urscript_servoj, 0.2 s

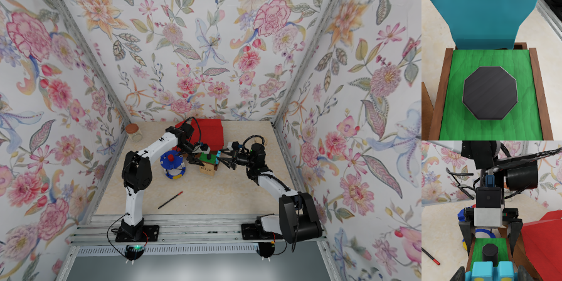R joints 9 76 36 29 -61 -10, 307 -106 230, 32 94 -9, 95 -32 1, 46. L joints -29 122 107 -63 50 76, 332 -23 144, -26 -73 -63, -94 33 0, 66. Camera -121 -50 881, 63 -1 -78, -2 -100 0
servoj([0.1623, 1.3191, 0.6368, 0.5026, -1.0717, -0.1723]) # right
rq_move(130) # right
servoj([-0.4978, 2.1336, 1.8606, -1.0998, 0.8745, 1.3224]) # left
rq_move(78) # left

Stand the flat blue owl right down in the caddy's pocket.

servoj([0.1642, 1.3193, 0.6367, 0.5041, -1.0697, -0.1719]) # right
rq_move(143) # right
servoj([-0.4965, 2.1216, 1.8667, -1.1056, 0.8803, 1.3231]) # left
rq_move(108) # left
